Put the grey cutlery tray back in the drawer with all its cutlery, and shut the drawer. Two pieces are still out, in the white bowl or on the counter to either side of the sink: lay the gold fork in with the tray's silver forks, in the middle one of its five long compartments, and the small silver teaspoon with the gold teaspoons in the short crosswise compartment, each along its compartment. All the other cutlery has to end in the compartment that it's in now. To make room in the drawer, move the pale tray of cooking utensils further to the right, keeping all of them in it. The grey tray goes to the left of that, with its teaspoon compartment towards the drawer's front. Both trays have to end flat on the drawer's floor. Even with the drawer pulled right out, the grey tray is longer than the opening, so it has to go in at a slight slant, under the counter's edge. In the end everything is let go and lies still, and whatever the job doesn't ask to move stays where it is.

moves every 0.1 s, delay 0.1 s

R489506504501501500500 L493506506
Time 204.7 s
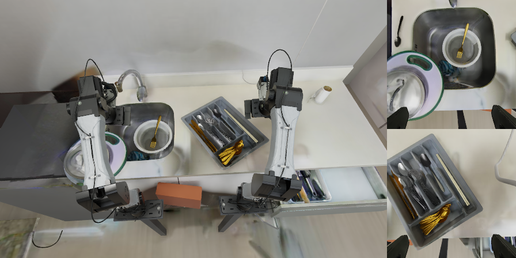C557 R563661372499588548600499504092 L426662364496588548600502504092

R479511508502501501500 L485513512
R470515510503502501495 L477519519501501500492
R468513509504504502495 L475523521501503499492
R467512509505506502494 L476523521501505499492
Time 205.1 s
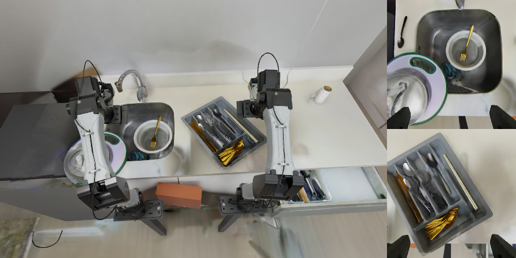C557 R553667376496588548600500507088 L419668369495587548600502507085

R468512510505507502500 L478522521501505499500
R469513510505507501500 L478521521501506499494
R470514510505508501500 L478521521501506499500
R470515511504508501495 L477522521502505499494
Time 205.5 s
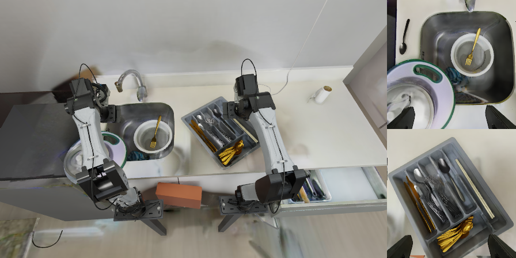C557 R541673380496585552600501506085 L410675377496587549600502505077

R470516512504508502495 L477523522502505499495
R470518514504507501494 L477523521501505499493
R469519514503507501500 L477522521501505499495
R469519514503507501500 L477522522502505499494
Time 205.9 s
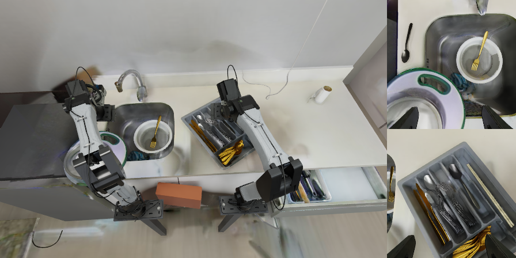C557 R529679384496583555600503503077 L402684384498587549600501504069

R469519515504507501500 L476519523503505500500
R469519514504507501495 L475518523503505500494
R469519514504506501495 L474517524503505500500
R468519514504506501494 L472513526504504501494
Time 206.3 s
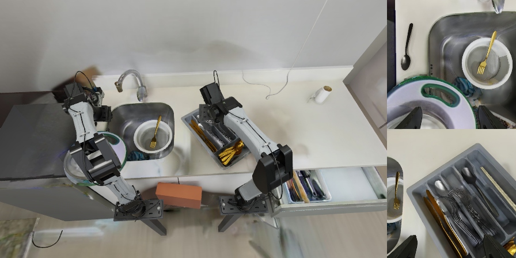C557 R517686389496581558600505500072 L395694390500588547600499502061

R468519514504506501500 L472509528506504501495
R468519514504506500500 L472509528506504501494
R468517514504506501500 L471510527506504501500
R466514516505505501495 L471511527505504501494
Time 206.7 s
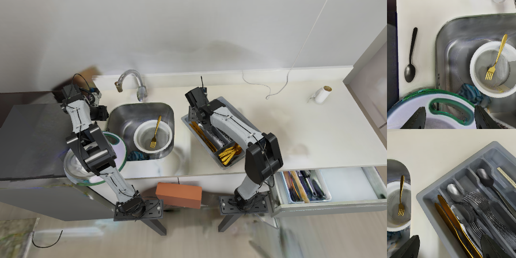C557 R506695393498581559600505497069 L386702398501587549600498500053

R464510518507505502495 L470511527505504501495
R462506520508505503495 L470510528506504502493
R463504519508505503500 L470511528506504502495
R462505520508505503495 L471512528506505501493
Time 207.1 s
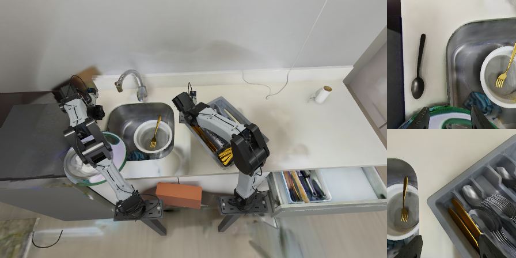C557 R494703397499579561600505495062 L378710405502587549600498499045

R462505520508505504500 L470513528505505501495
R461506520507505504500 L470514527505504501500
R461506519507505503500 L471515525505504501500
R460506519508505504494 L474515523504504501500
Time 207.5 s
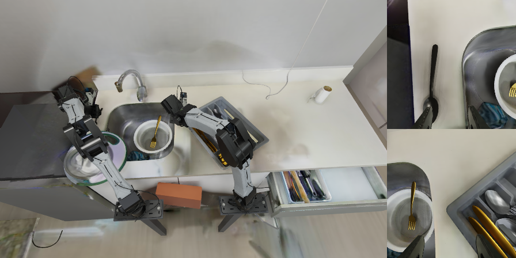C557 R482709402499577564600507493058 L369717414503586551600498497040

R460507519508505504494 L476514521504504501500
R461507519508505503495 L484507515504503501500
R460507519508504503500 L491499508504503501500
R460508518508504503500 L494492505504502501500
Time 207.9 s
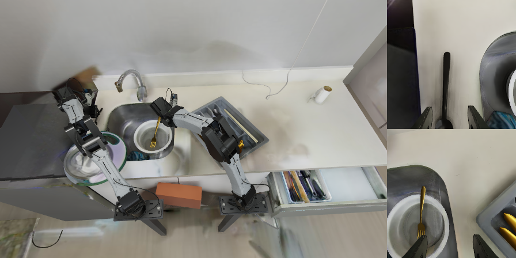C557 R470715408500574567599508491051 L365724418504586551600498496040

R460508518507504504500 L494490506504502501500
R460509518507504504494 L494490505504502501500
R461510517507504503494 L495492504504502501500
R464514515507505502494 L496495503503502500500
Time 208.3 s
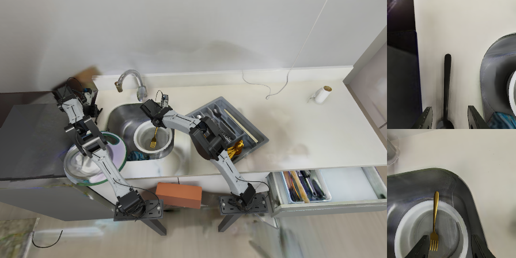C557 R459720413499571570599512490047 L365722418503585552600499496040

R465517514507505502500 L496495503503502500500
R469522512506504502500 L495495503503502500500
R474525511506504502500 L495495503503502501500
R484515507505503501500 L495495503503502501500
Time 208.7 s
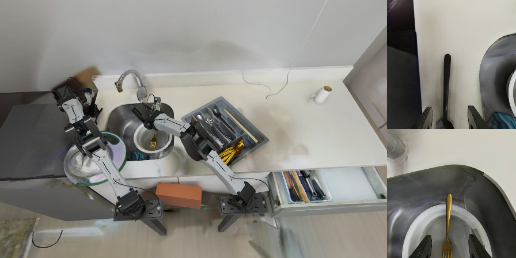C557 R447731418499568573598514488042 L365722418504585552600498496040

R489515505504503501500 L495495503503502501500
R489512505504502501500 L495495503503502501500
R489513505504502501500 L495495503503502501500
R491512502503501500500 L496495503503501500500
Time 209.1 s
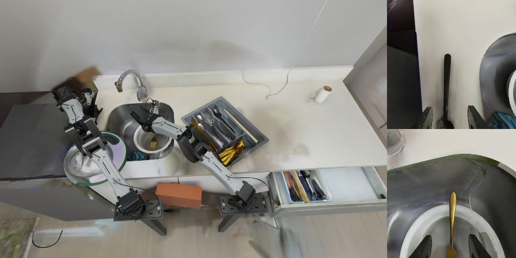C557 R445737419500568574598514486042 L364722418504585553600499495040

R493511501503501500500 L497497503
R494506501503501501500 L499499502
R494504502504501502500 L499500502
R494504502504501502500 L500500502
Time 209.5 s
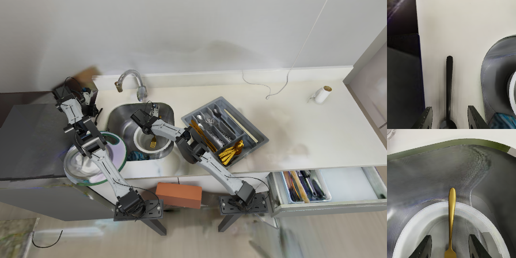C557 R444741419500567574598514487042 L364721419504584554600498495040

R496508500 L499500502
R499513499 L499499502
R499516499 L499499502
R500515498
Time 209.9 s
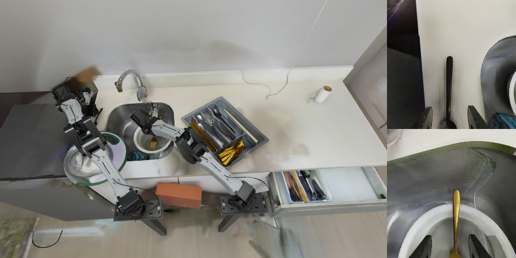C557 R443742420499566575598516487042 L364721419504584554600499495040

R500511498
R500508498
R499507498
R499507498
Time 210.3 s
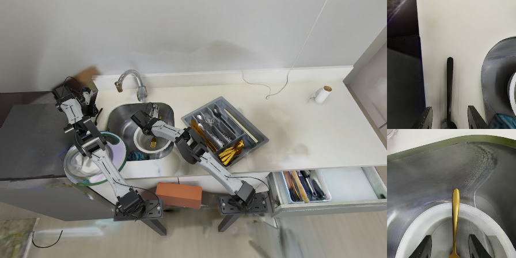C557 R443743420499567575598516487042 L363721419504584554600499495040

R499506498
R499505498
R499505498
R499505498
R499505499
R499505498
R499505498
R499505498
R499505498
R499505498
R499505498
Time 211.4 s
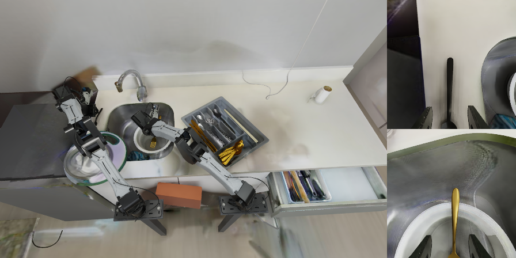C557 R443744420499566575598516487042 L363721419504584554600499495040

R499505499
R500504499
hold
R500497502
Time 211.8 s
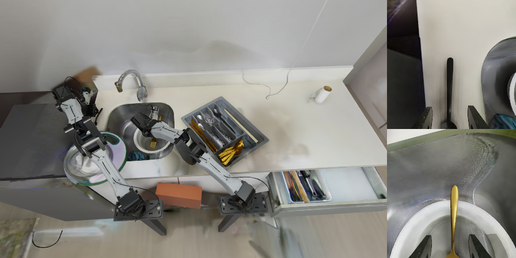C557 R443746419501566575598514486042 L363721419504584554600499495040

R500496502
R500497501
R500497501
R500497501
R500497501
R500497501
R498509501500499500500 L499511499
R496521501499497500500 L499521499500501500500
R495535500498496500494 L500528498
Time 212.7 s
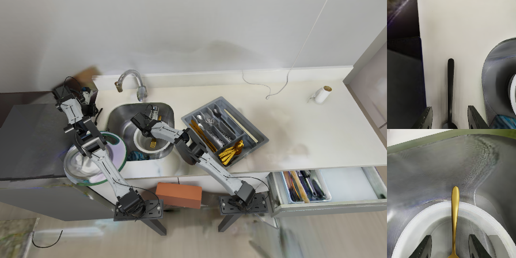C557 R442747420500565576598516487042 L362721421503582557600501495040

R494543498496494499494 L503535494497501498500
R493544497496493498495 L504533494497501498500
R491540499496492499500 L504528494497501498500
R489525501498493501500 L504524494
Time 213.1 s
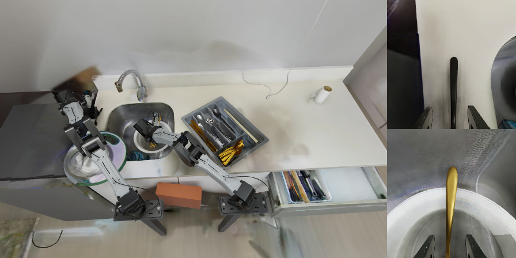C557 R443765418499568573599512490035 L362729420504583556600500494040

R488511503499494503500 L503523495
R489503505500496503500 L504524495
R490502506501497503500 L504525494
R492505505501498503500 L505521494
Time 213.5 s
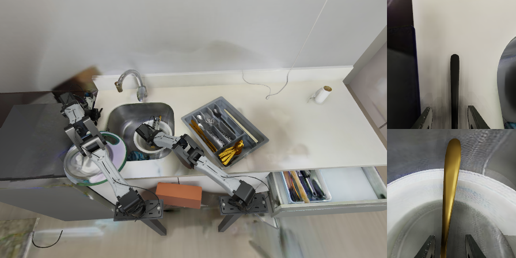C557 R441771418497569572599513492035 L362733420503583556600500494040

R495509503500498502500 L505516494
R495504503500498502500 L504512495498501499460
R493497504500498503500 L504510495499501499460
R492490505501498503500 L504510495499501499486
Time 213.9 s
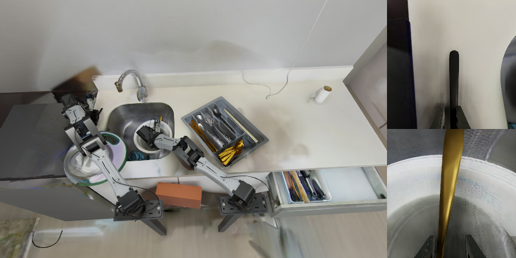C557 R442776417497569572599512492035 L362734420504583555600500494010

R492489506501498503500 L504510495498500499493
R492490505501498503500 L504511494498500499493
R492490505501498503500 L504511494498500499493
R493491504501498503465 L505497494
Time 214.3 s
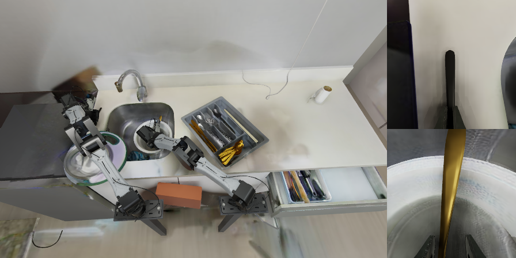C557 R442775417497569572599512492035 L362734421504583556600500494007

R493491505501498503465 L505482493497500499493
R495478503500498501489 L511463486
R496465503499498501490 L513445483
R496450502500498501490 L515442482502500504493
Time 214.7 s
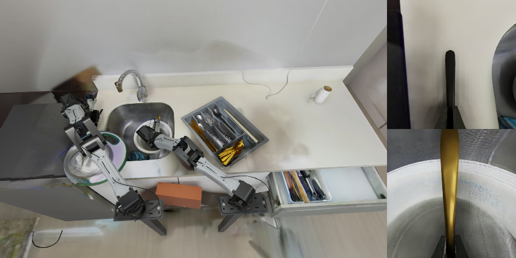C557 R441775417497569572599512492011 L365732416508586551600494494007

R494435504500498502490 L514445482504500505493
R490422507502498505490 L515457481503500504493
R487429509503498507490 L512475485501500503493
R488442508503498506490 L508482490501500503493
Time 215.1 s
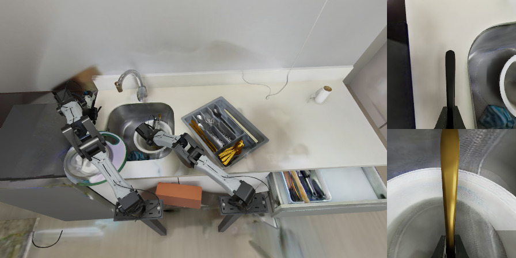C557 R442764417498570571599511492011 L369720411507585553600496494007

R494446502502498504490 L510480488502500503493
R499443496501498503490 L514474484502500504493
R499429495502498504490 L517467482503500504493
R493428499503498506490 L512467487503500505493
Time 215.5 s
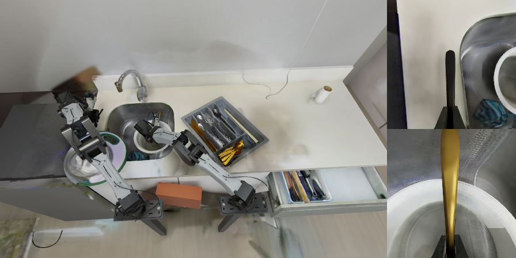C557 R444760415499571570599509492011 L372720408508585551600495494007

R494427495503498506490 L515471488503500504493
R501434488502498505490 L519476486502500503493
R506436483502499504490 L523477484501500503493
R502443488502499505490 L518477488502500504493
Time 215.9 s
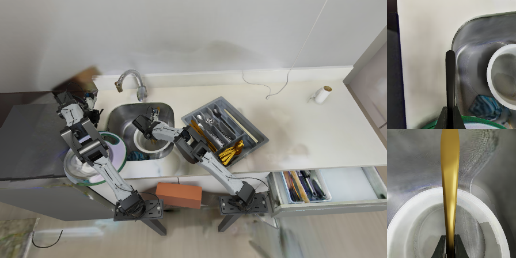C557 R446745411498571570599509494011 L376715403507585552600495494007

R503439489503500506490 L521477491503500504493
R510439487503500505490 L526479491502500503493
R514436484503500504490 L531481489
R509442489503500505490 L525481492502499503493
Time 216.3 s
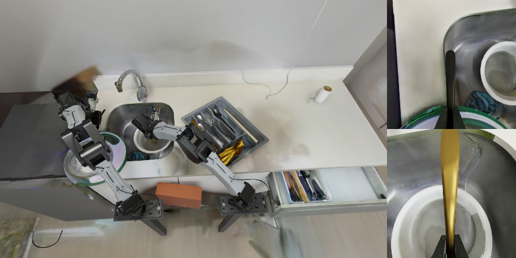C557 R448737407497571570599510494011 L381712400507585553600496493007

R514443491503498505490 L528482492502499503493
R523448491501497503490 L533484491501499503493
R521453494501496503490 L532485492
R523453498499492503490 L536485493502499502493
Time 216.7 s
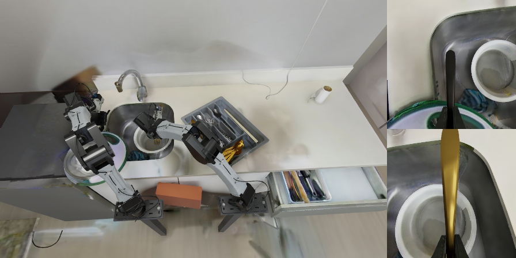C557 R454726401496572570600509496011 L390709397507585553600497492007

R530457500497489502490 L539486492502498502493
R538462504495487501490 L546487490501498502493
R540464507495486501490 L547486490501498502493
R538467506495484501490 L546487489501497502493
